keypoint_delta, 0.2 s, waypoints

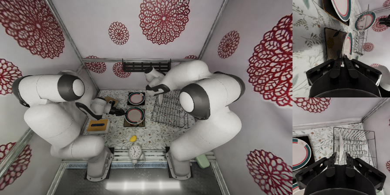R 128 682 651, 34 91 23, 92 -28 -27, 32. L -205 815 466, 84 54 1, 54 -84 0, 5. Camera 896, 0 77 64, 100 0 0

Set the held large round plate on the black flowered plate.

R505515504497502501505499499 L502515499496507502501499501
